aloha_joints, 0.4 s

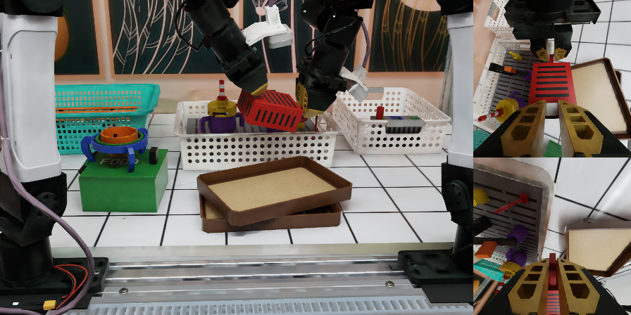R joints 24 101 85 -60 -14 99, 336 -120 136, 12 31 -94, -95 -24 -20, 9. L joints -44 97 84 -41 10 34, 300 -24 193, 30 -52 -80, -95 -21 -22, 14. Camera -572 51 403, 93 -4 -37, -4 -100 0
[-0.767, 1.685, 1.470, -0.722, 0.168, 0.593, 0.15, 0.412, 1.770, 1.486, -1.048, -0.248, 1.721, 0.10]

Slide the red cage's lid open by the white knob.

[-0.687, 1.539, 1.370, -0.786, 0.219, 0.656, 0.03, 0.411, 1.770, 1.484, -1.051, -0.245, 1.723, 0.00]
